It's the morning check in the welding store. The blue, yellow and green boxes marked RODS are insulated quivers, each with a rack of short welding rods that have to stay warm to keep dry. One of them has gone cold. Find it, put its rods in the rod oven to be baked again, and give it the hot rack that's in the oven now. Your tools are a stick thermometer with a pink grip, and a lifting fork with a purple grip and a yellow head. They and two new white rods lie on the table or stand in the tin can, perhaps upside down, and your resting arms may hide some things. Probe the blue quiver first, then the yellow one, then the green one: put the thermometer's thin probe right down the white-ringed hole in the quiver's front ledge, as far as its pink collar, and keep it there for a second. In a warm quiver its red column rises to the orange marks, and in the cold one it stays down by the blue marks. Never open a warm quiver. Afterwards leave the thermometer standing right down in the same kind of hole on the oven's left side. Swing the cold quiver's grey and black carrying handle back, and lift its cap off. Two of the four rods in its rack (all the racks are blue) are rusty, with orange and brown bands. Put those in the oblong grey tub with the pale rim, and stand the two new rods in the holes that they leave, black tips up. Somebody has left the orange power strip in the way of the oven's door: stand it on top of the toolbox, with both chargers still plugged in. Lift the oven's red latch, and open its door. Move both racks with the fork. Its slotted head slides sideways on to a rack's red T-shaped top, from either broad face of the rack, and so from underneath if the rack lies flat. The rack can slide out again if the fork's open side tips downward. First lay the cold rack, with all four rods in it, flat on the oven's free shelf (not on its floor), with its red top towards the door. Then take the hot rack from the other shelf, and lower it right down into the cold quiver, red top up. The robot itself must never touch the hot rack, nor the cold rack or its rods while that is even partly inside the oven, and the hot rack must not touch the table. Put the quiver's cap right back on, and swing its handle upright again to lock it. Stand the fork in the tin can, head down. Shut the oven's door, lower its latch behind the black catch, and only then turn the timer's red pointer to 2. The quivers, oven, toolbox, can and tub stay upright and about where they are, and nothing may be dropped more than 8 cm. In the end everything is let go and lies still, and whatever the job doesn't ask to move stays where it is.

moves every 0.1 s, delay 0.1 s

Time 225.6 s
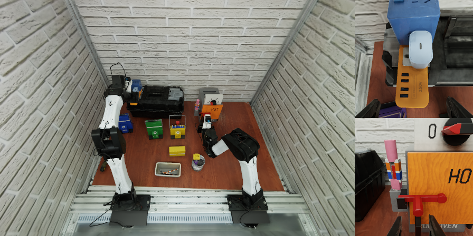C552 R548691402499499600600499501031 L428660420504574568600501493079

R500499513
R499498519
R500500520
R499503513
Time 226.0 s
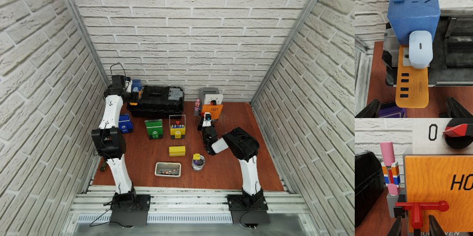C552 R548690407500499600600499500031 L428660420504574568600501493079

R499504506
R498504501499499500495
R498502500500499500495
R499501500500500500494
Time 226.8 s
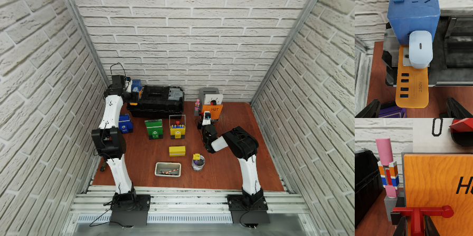C552 R548691409499500600600499501020 L428660420504574568600501493079

R500499500500500500494
R499499500500500500494
R498500500500499500495
R498500500500499500495
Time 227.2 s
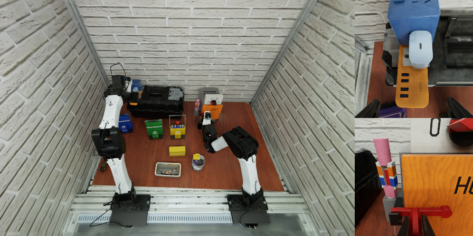C552 R548691409500500600600499500014 L428660420504574568600501493079

R499500500500499500495
R498500500500499500495
R499497500500499507507
R499495500500499514500
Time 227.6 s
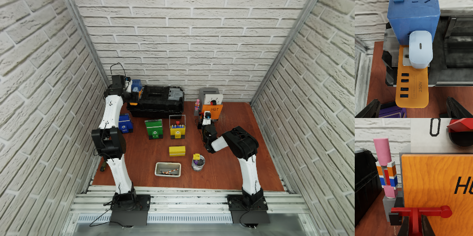C552 R548691409500500600600499500014 L428660420504574568600501493079

R500492500500499520500
R500491500500499524500
R501491500499498526500
R501490499499498526500
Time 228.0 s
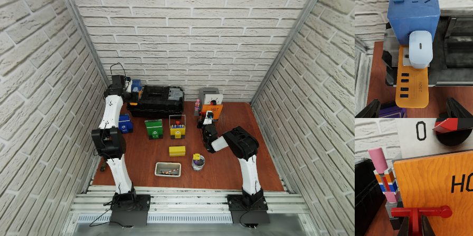C552 R548690409500498600599515500014 L428660420504574568600501493079

R501491499498498526500
R502491499498498526500
R503491499498497526500
R503492499498497526500
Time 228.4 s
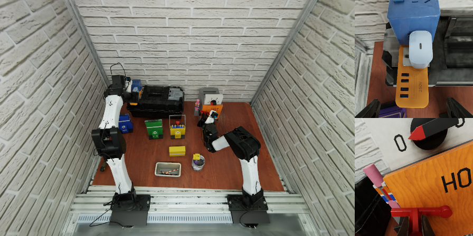C552 R549687409501498600591541500014 L428660420504574568600501493079

R503492499499497526500
R503492499499497526500
R502494499499497519500
R501496499498497512500
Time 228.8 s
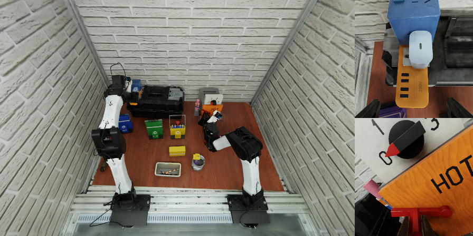C552 R550685409502498600579561500014 L428660420504574568600501493079

R500497499498497507500
R499498499498497504500
R499498499498497502500
R499499499498497501500
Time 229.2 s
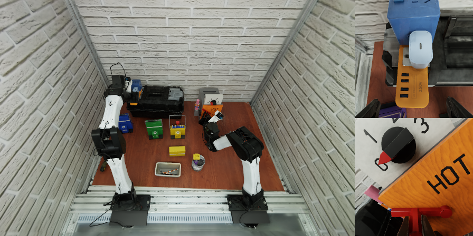C552 R550685409502498600576565500014 L428660420504574568600501493079

R498499499498497501500
R498499499498497500500
R499496499500497501500
R499493499501497502500
R501492492501489501500
R503492485502481501500
R506492478502474500500
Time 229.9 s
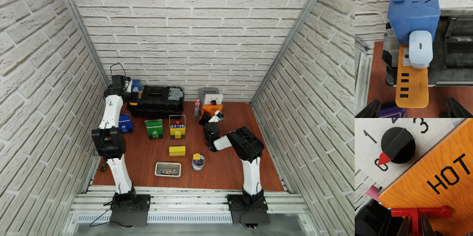C552 R551685407495498600575566505014 L428660420504574568600501493079

R507492476502472499500
R509493476502472499500
R511493476502472499500
R513493477502472498500
